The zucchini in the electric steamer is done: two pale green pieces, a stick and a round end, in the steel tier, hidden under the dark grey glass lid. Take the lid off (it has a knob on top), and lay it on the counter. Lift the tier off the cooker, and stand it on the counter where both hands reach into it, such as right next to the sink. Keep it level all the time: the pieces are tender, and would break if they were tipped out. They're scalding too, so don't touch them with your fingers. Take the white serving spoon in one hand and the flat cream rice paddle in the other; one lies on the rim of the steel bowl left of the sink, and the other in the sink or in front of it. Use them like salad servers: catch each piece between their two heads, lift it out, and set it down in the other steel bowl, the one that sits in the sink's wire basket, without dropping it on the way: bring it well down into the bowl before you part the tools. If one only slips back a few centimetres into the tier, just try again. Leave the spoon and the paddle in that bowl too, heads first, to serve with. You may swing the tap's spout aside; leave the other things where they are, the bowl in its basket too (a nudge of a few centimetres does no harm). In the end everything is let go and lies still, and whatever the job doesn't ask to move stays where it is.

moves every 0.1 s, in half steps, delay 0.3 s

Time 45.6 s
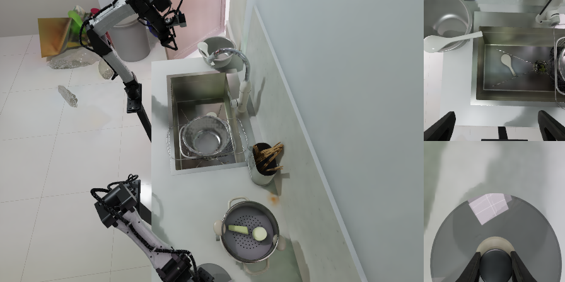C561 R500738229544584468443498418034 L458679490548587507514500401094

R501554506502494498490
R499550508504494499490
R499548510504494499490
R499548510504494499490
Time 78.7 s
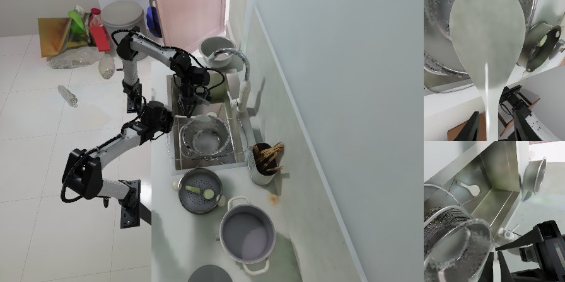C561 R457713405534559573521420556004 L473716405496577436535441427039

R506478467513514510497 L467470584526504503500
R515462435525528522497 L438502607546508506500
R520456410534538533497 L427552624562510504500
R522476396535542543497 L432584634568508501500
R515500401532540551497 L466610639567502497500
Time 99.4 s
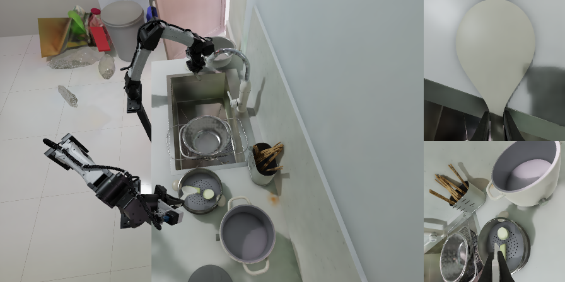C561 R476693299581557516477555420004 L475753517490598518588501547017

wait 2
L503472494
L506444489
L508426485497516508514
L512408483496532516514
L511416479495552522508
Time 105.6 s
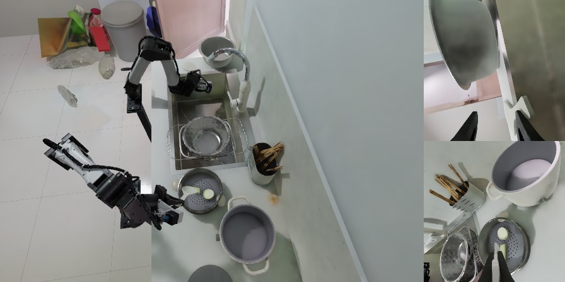C561 R476693299581557516477555420004 L483747510533518593480597489043

L506532503499506508460
L506532503499506508460
L502528502499504508478
L501514504
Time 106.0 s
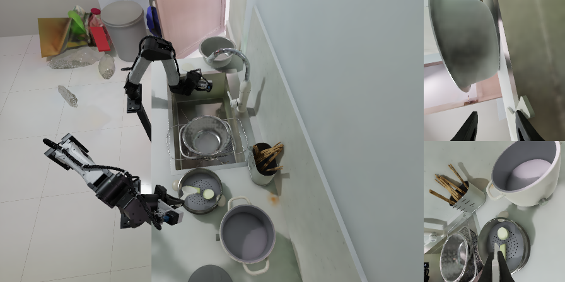C561 R476693299581557516477555420004 L484747511534518592480597489033

L502502502
hold
L500482500
L500466500
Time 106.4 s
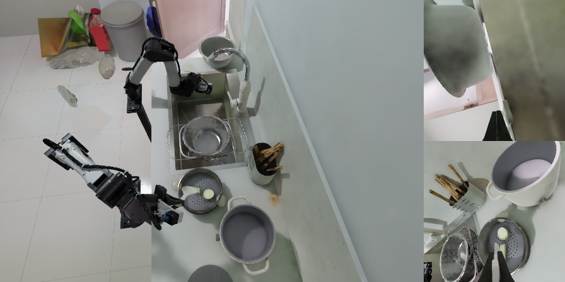C561 R476693299581557516477555420004 L484751511535520592476596489000

L500448500
L500432500
L498440502
L494462501
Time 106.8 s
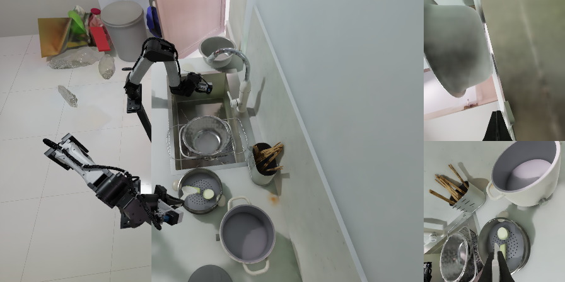C561 R476693299581557516477555420004 L485750511535520591476596489000

L492486501
L490492501499500508500
L492490499
L492488499
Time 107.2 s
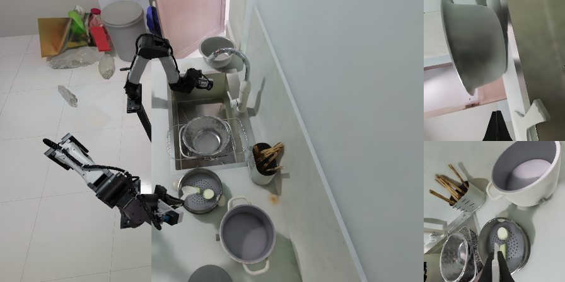C561 R476693299581557516477555420004 L486743511536518591479597489000

L494486499
L494490499
L494498499
L494504499
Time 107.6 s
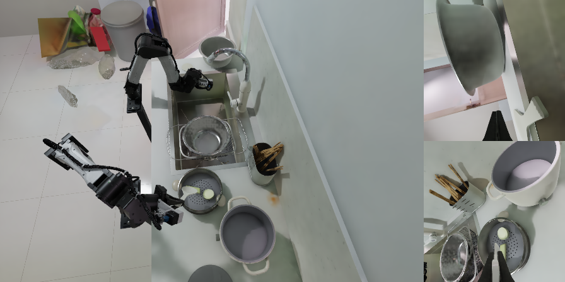C561 R476693299581557516477555420004 L485743511536520591476597489000

L494506499
L496502499
hold
hold
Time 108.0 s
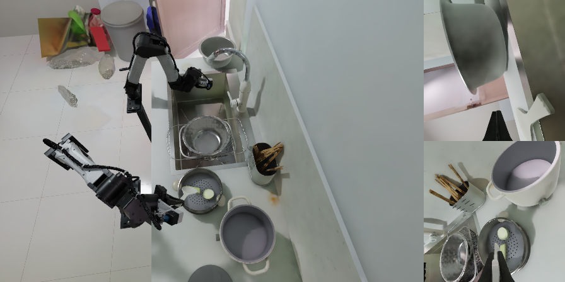C561 R476693299581557516477555420004 L485742511535520591476596489000

hold
hold
L497500477499496496530
L494502455497490494530
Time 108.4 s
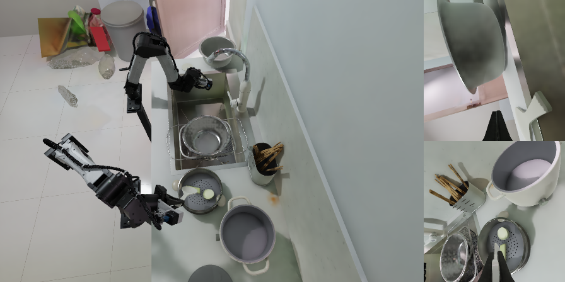C561 R476693299581557516477555420004 L485742511535520591475596488000

L491516448497486494540
L494526453499484492535
L495536479501482492525
L490552497503482496509
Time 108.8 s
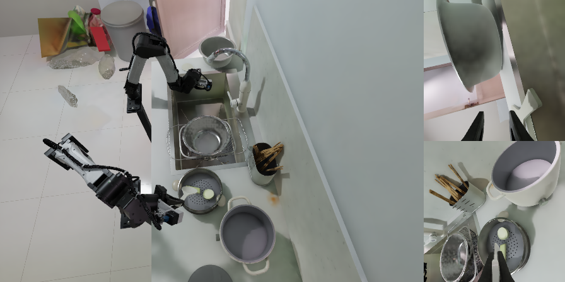C561 R476693299581557516477555420004 L484744508535522591477596486034

L492556513504486503500
L495548522505490505500
L502528529506492503500
L512516534506492499500
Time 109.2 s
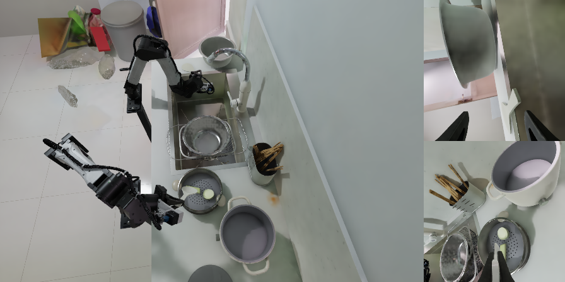C561 R476693299581557516477555420004 L484747503532522592483597482064

L516512532506494501500
L519514527
L517514522
L516516514
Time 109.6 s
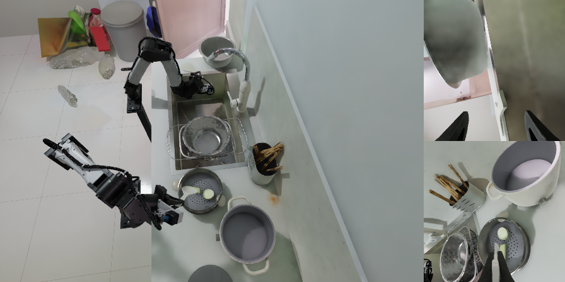C561 R476693299581557516477555420004 L483751507528522593483597482064

L517518512
L519520513
L518520516
L518520518
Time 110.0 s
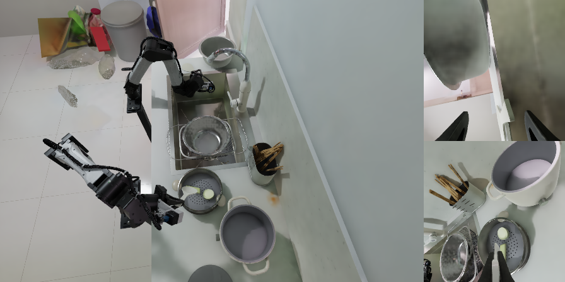C561 R476693299581557516477555420004 L484751510527521594484597483064

L517518512
L515518506
L516518502
L514518500
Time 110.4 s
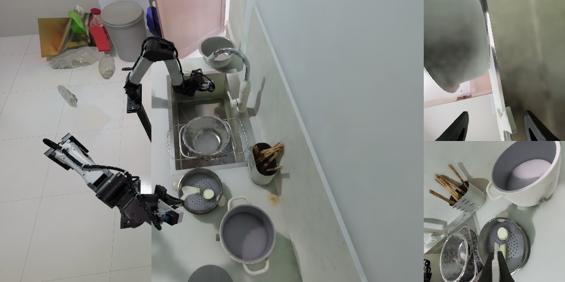C561 R476693299581557516477555420004 L484751513527521594484597483064

L512518502
L512518502
L510516501
L506508501
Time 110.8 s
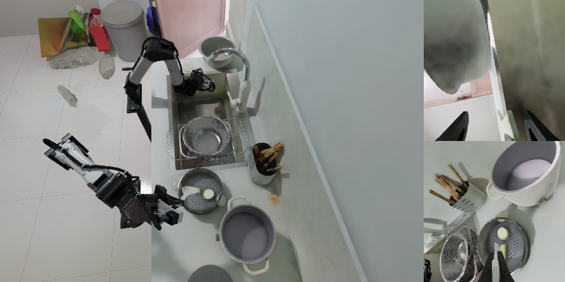C561 R476693299581557516477555420004 L485751513527521594484597483064

hold
hold
hold
hold
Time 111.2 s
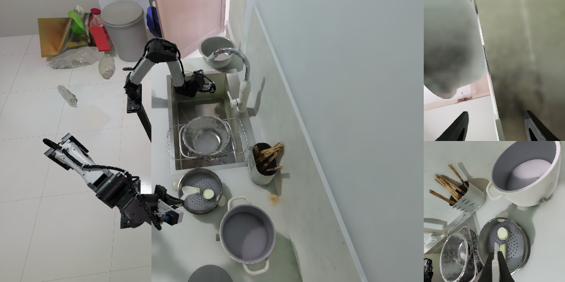C561 R476693299581557516477555420004 L486754513528521594482597484064

hold
L498502500500500500460
L498502500500500500460
L498502500500500500460
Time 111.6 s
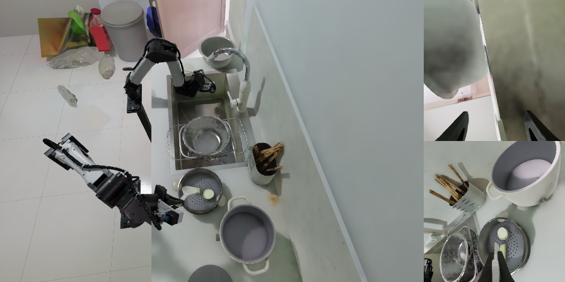C561 R476693299581557516477555420004 L486753513528520594482597484064

L500488502501498496475
L502480502501498492484
L502482502501498492484
L502480502501498492484
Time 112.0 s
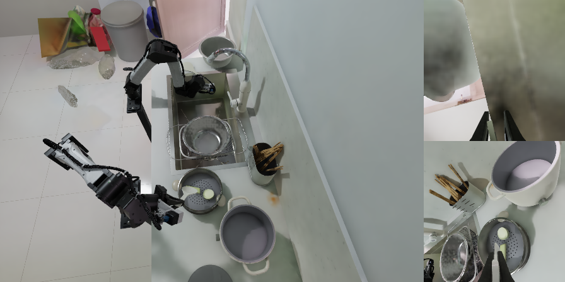C561 R476693299581557516477555420004 L486756513528522593478596483017

L501454496501498492490
L499428490501498492490
L499402476499500490490
L497376463500502488490
L501354415495512477490
L505332370495522465490
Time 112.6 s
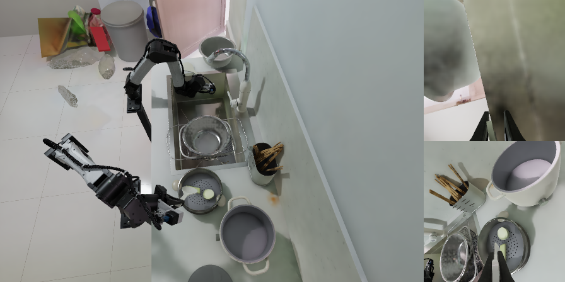C561 R476693299581557516477555420004 L486756513529524593479596481017

L500500500500500500490
L500500500500500500490
hold
hold
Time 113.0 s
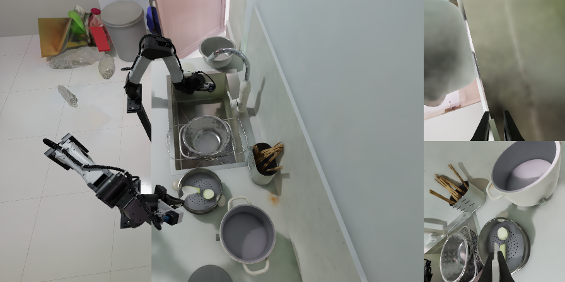C561 R476693299581557516477555420004 L486756512531534589479594472016

L500502500498502502521
L500502500498502502521
L500502500500502502518
hold
hold
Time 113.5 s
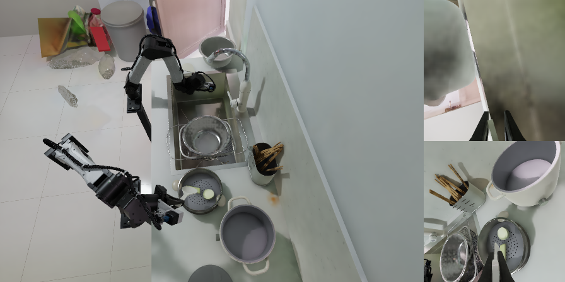C561 R476693299581557516477555420004 L486756512531534589480594472018

hold
L501496496506496503500
L503492492512494504500
L505488491518490504500
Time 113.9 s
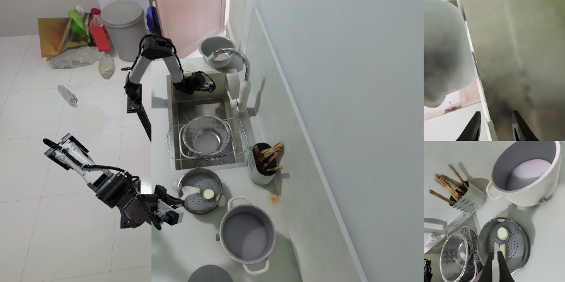C561 R476693299581557516477555420004 L486756513531534589479594472036

L502486488523488507500
L497488490519490507500
L493488493516492504500
L492488499512492502500
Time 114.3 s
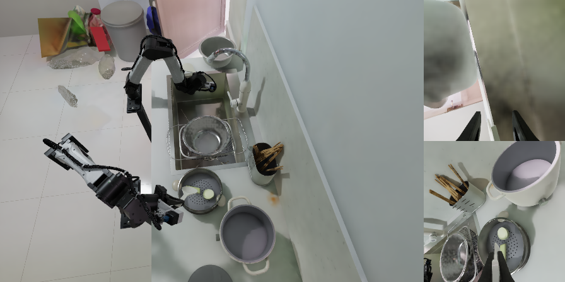C561 R476693299581557516477555420004 L487755512530531590479594474036

L492490499510492501500
L492494497508494501500
L494496497506494501500
L497496496504496501500
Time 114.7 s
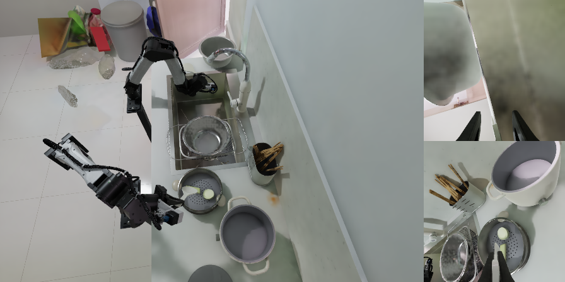C561 R476693299581557516477555420004 L488755512529528592477595478036

L499498496
hold
L496502499
L496504501
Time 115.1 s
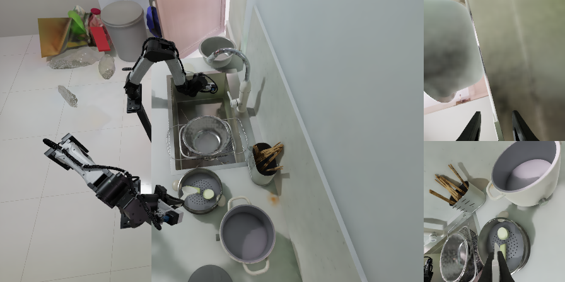C561 R476693299581557516477555420004 L487754512527525593478595480036

L498504500
L498504500500500502464
L498504500500500502464
L498504500500500502485
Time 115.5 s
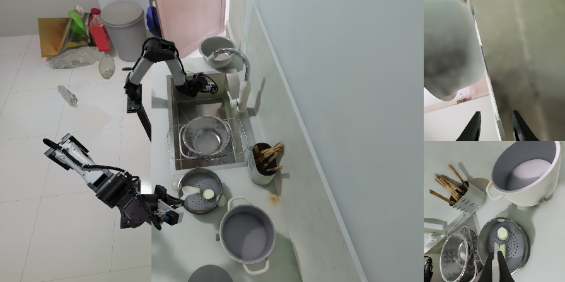C561 R476693299581557516477555420004 L487754511526524593478596481036

L500504500
L500504500
L500504500
L500504500
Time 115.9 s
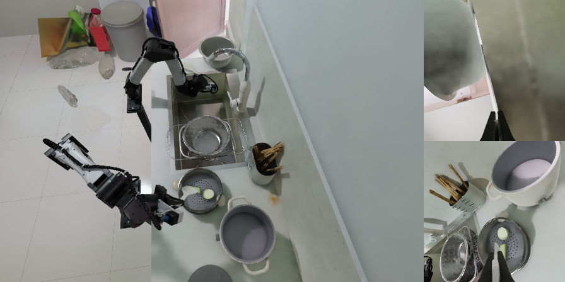C561 R476693299581557516477555420004 L487753511525524594478596481003

L500504500
L500504500
L500504500
L500504500
L500504500
L500504500
L500504500
L500504500
L500504500
L500504500
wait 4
L509482491499504494498
L520460485500506486498
L527438475499508480498
L537418465497510473498
L534402444494516467498
L525390433493518465498
L511392431491516464498
L497402429488516468498
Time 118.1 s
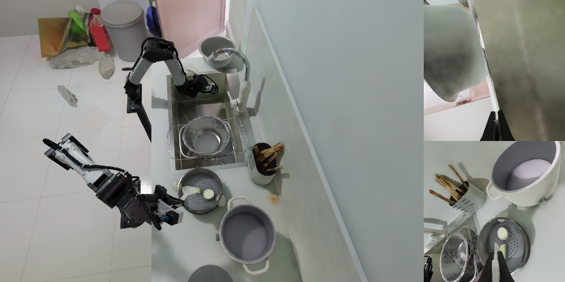C561 R476693299581557516477555420004 L489752508530525592479596480003

L491412428488516472498
L486418425485516474498
L489432446491510479498
L487434446489510478498
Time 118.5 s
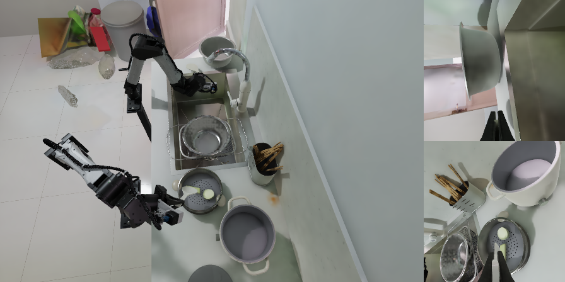C561 R476693299581557516477555420004 L492740497543526586489596476003

L486434442487512478498
L485426427485516474498
L489430444487512476498
L489432446487510476498
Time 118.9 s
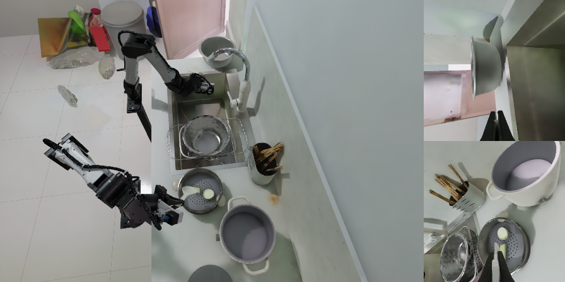C561 R476693299581557516477555420004 L491734487552529580493595470003

L487434444485510478498
L488426426483514476498
L493428443485510476498
L495422445483510474498
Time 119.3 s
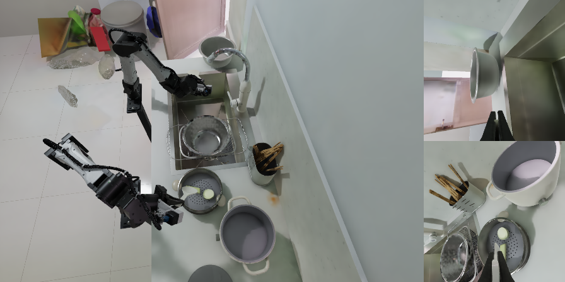C561 R476693299581557516477555420004 L490729476560531573496593464003

L500418441482510471498
L502406424478514469498
L504408438480510469498
L504408440478508471498
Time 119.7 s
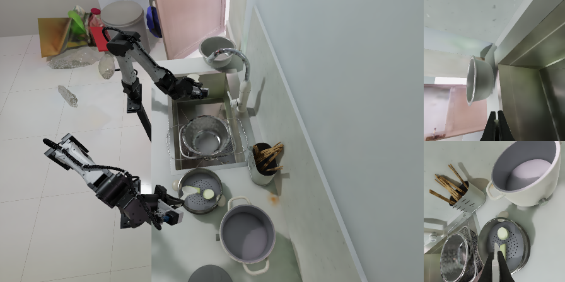C561 R476693299581557516477555420004 L488726468566533567496591459003

L500410439478508471498
L498404423474512470498
L498410441477510473498
L497406443475508473498
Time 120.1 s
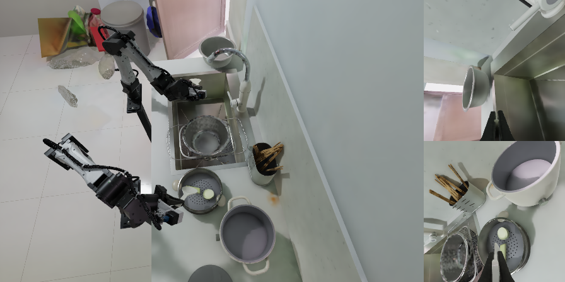C561 R476693299581557516477555420004 L488721456574534558498587451003

L496406441473508472498
L496400425471512472498
L496408441475508473498
L495408445473508474498
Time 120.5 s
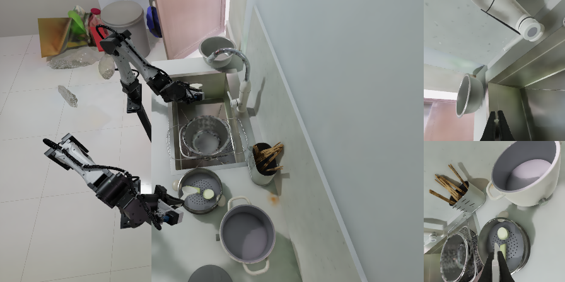C561 R476693299581557516477555420004 L488716446580535549499583444003

L492406440471508474498
L492398424465512473498
L494406441469508474498
L491408442469508476498
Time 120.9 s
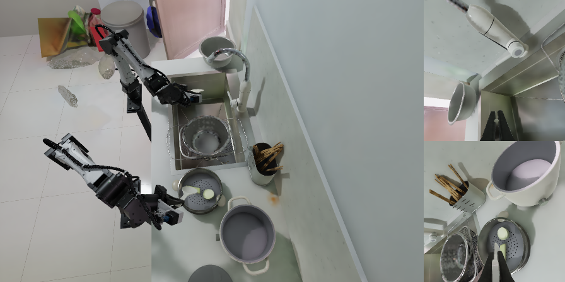C561 R476693299581557516477555420004 L487711435584535541498577437003

L490412440467508477498
L488404424463512477498
L492414440469508478498
L492422440468508480498
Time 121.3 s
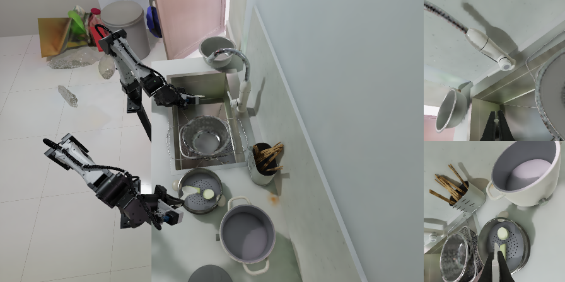C561 R476693299581557516477555420004 L486706424588535531497570428003

L490428436466508483498
L488424420462510483498
L490428410460512483498
L488438410460512485498
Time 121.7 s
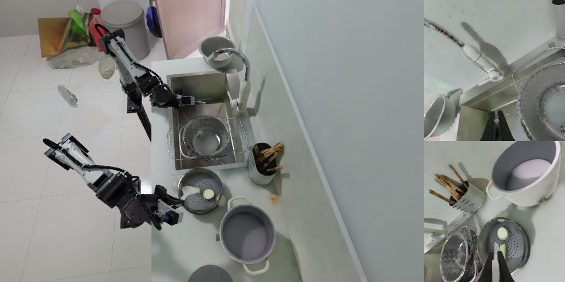C561 R476693299581557516477555420004 L485700415591534522496561421003

L489446416461510487498
L489444414457510486498
L490440410453510488498
L491440418455510488498
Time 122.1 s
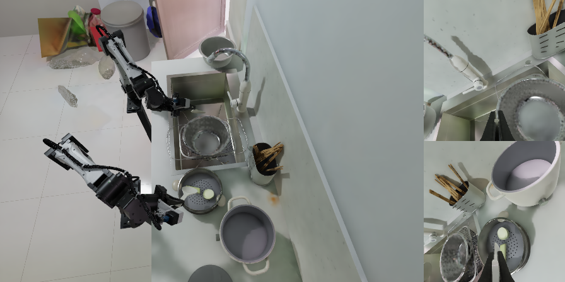C561 R476693299581557516477555420004 L483695401594534509491547412003

L491442412451510488498
L492444410449510489498
L493444414451510488498
R500506500 L494444410447510489498
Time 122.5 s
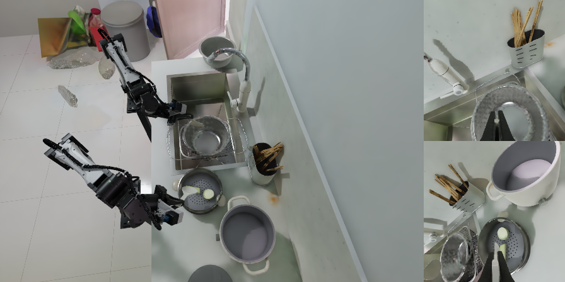C561 R476693299581557516477555420004 L481694389594534499486535407003

R500512500 L492442408443510488498
R500516500 L495440417447508489498
R502520500 L493444412445510489498
R504518499 L496448409443510490498
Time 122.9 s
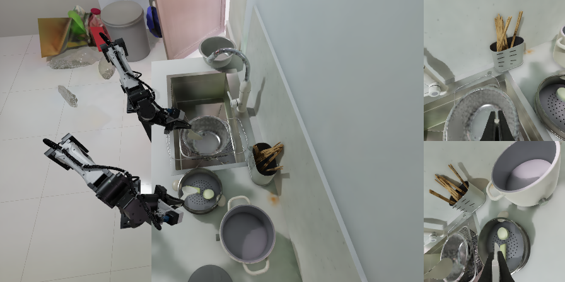C561 R476693299581557516477555420004 L479695376593535487480519404003

R504514497 L497446415445508491498
R504512499 L499452415451506489498
R504512499 L502452424459504489498
R504512499 L505452428463502487498
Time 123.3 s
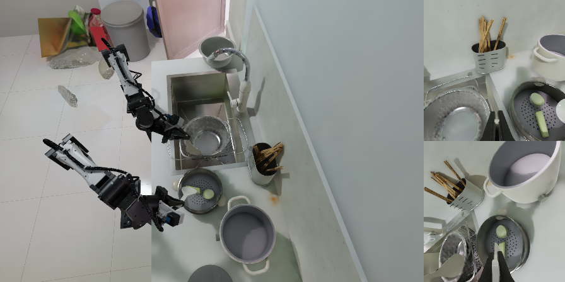C561 R476697299580558516476556421004 L478698364591534477475502403003

R502506498 L505448446470502486498
R502502498497500496497 L504448456474500486498
R502502500497500496497 L503452460478500487498
R502504500 L502456458479500487498
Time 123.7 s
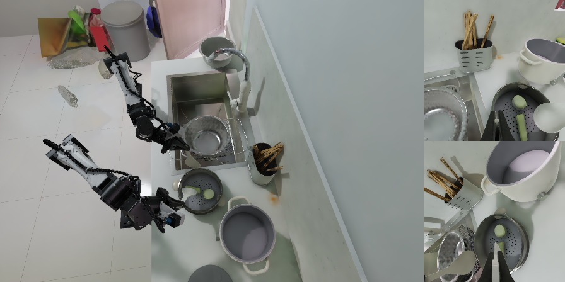C561 R476700299579559517475556421004 L479701354590532471473491404003

L499460462481500489498
R502500500497500496497 L498464466485500490498
R502498500497500496497 L500466470487500490498
R500500500497500496497 L501468474487500490498
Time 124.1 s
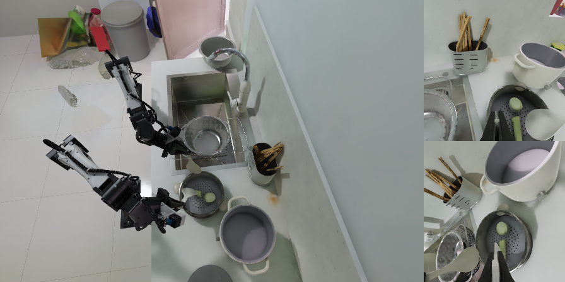C561 R477701299579559517475556421004 L480701350591530470472488405003

R500500500497500496497 L501468474487498490498
R500500500497500496497 L499466478489498490498
R500496500497500496497 L498462482489498490498
R500494500497500496497 L496456487489498490498
